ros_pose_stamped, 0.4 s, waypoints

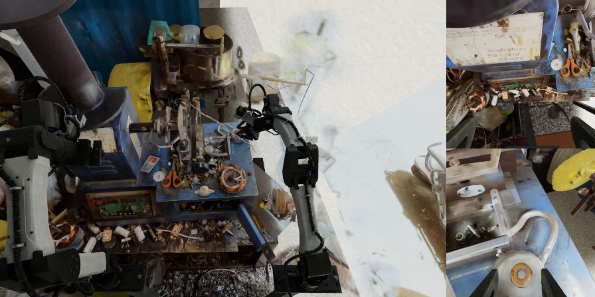R 567 -106 45, 17 78 -60, 98 -22 -1, 42. L 268 353 303, 47 -1 -88, 0 -100 1, 94. Camera -142 -29 933, 57 -1 -82, 0 -100 2
right_pose: {position: {x: 0.5672, y: -0.1060, z: 0.0449}, orientation: {x: -0.701, y: -0.557, z: -0.344, w: 0.284}}
right_gripper: {position: 0.0419}
left_pose: {position: {x: 0.2677, y: 0.3527, z: 0.3029}, orientation: {x: 0.970, y: 0.001, z: 0.242, w: 0.003}}
left_gripper: {position: 0.0940}

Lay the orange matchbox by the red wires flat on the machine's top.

right_pose: {position: {x: 0.5638, y: -0.1148, z: 0.0853}, orientation: {x: -0.689, y: -0.563, z: -0.363, w: 0.276}}
right_gripper: {position: 0.0423}
left_pose: {position: {x: 0.2677, y: 0.3526, z: 0.3030}, orientation: {x: 0.970, y: 0.001, z: 0.242, w: 0.003}}
